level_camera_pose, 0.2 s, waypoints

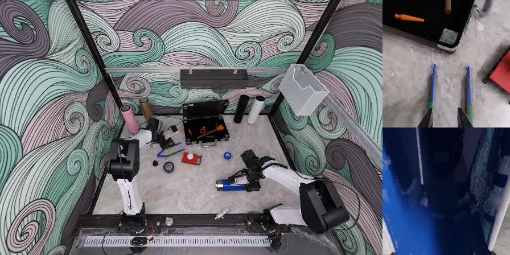R 300 843 312, 1 100 1, -3 -1 100, 65. L -124 802 559, 57 76 29, 48 -2 -88, 25. Camera 876, 0 76 65, 100 1 0
R575711328501600501497499600065 L469700390557576529548498412025

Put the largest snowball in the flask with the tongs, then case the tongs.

R574711328499600500496500600050 L466701387562573529543500410026
